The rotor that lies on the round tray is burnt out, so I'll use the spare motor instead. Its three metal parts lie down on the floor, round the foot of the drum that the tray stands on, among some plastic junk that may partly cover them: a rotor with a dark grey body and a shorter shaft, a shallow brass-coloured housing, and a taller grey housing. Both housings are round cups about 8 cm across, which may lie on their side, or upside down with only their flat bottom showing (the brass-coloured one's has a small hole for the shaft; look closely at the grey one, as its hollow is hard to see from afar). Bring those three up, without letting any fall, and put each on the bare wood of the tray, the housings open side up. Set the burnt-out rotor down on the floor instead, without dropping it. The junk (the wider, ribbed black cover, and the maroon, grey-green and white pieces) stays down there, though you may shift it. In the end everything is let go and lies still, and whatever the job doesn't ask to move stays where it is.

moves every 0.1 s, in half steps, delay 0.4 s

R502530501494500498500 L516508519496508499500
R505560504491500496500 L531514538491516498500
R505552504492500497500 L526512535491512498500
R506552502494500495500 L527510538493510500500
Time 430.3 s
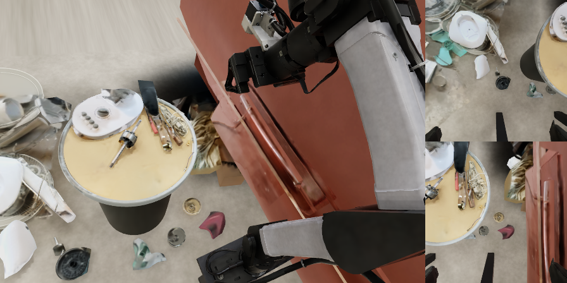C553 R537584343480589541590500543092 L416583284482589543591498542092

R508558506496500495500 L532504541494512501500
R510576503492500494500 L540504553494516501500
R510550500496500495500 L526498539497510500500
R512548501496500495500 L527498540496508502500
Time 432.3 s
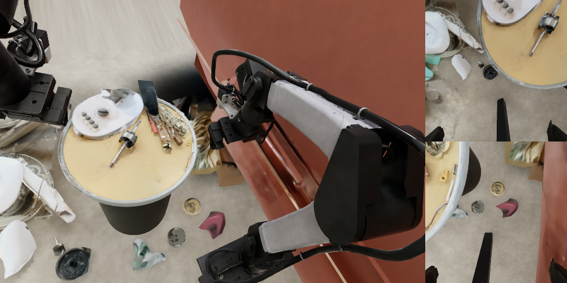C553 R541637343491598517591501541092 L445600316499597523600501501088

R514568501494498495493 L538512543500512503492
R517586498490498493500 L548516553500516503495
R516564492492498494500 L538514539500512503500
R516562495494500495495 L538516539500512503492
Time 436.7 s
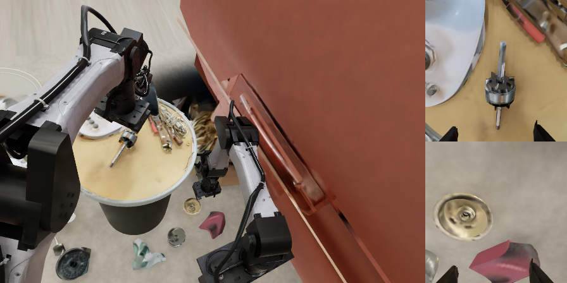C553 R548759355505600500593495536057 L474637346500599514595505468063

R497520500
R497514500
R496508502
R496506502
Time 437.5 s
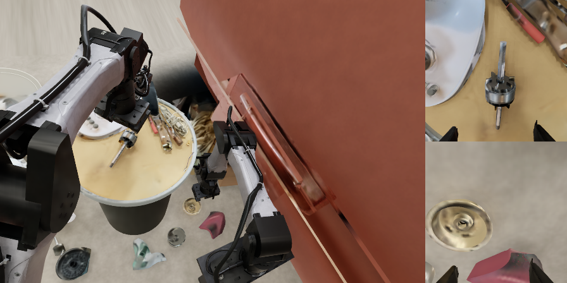C553 R548763355505600501593495536057 L474637346500599514595505468063

hold
hold
hold
hold
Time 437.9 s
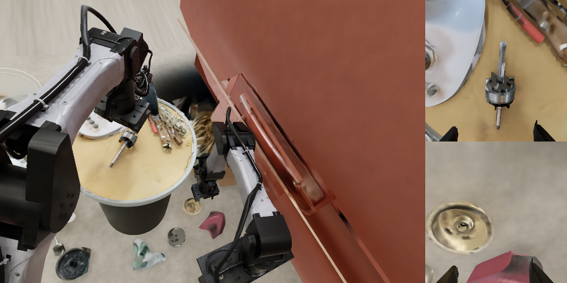C553 R547764355505600502593494537057 L474637346500599514595505468063

hold
R496530495498500506500 L503532500501504506500
R496554489496500509500 L506556499501508508500
R494560481493500512500 L505562494499510512500
R497552480493500510500 L500556493496508509500
R496540495497500508500 L496544499498504506500
R498530509501500506500 L492542501
R498522509 L491544498
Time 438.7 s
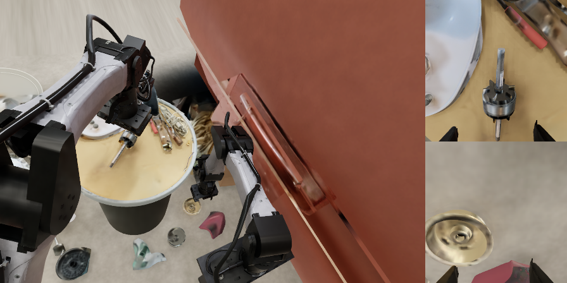C553 R547769356505600502593495537057 L475643347498599516594507466063

R499518504 L491540498
R500512500 L492536497495498504500
R500512500 L492538497493498502500
R500512500 L491542496493498502500
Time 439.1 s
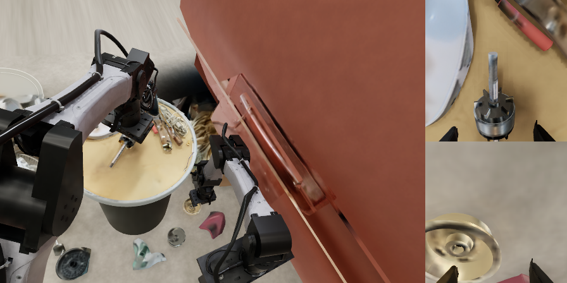C553 R547777354503600500593497537057 L476648347497598518593509464063

R500512500 L492546497493500502500
R501512498 L492550494492500504500
R501510498 L492548494490500503500
R500506500 L490544493490498503500
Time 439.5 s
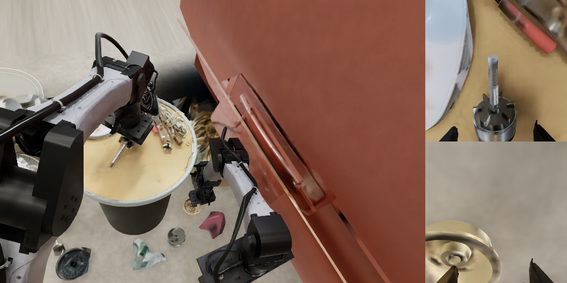C553 R546779354503600500593497537057 L476649348497598519593510464063

L490542493490498503500
L490544493490498503500
L490544493490500503500
L492544491490500503500
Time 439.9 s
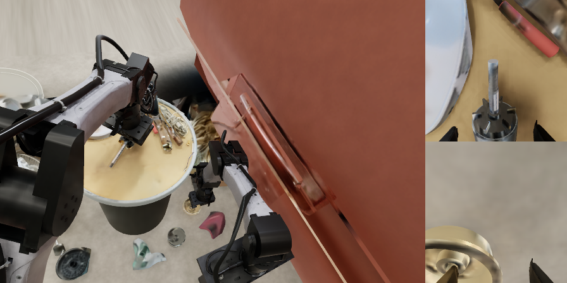C553 R547781354503600500593497537057 L476651348497598520593510464063

L492540491490500503500
L495530494493500502500
L497514498
hold
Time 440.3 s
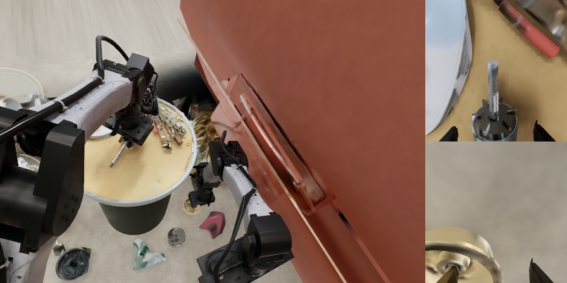C553 R546781354503600500593498537057 L476651348497598519593510464063

hold
hold
hold
R502508501500500500468 L500498500500500500495
